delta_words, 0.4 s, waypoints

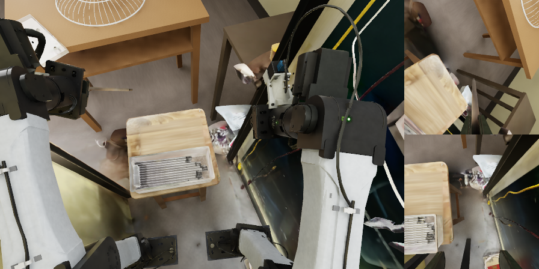R 163 424 227, -7 87 48, 99 1 12, 50. L -255 409 291, -3 77 63, 22 -61 76, 8. Camera 732, 4 91 40, 100 -4 0

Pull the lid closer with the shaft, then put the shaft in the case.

R right 0 close 1 L right 79 down 39 near 72 tipnear 11 ccw 11 tipright 26 close 8
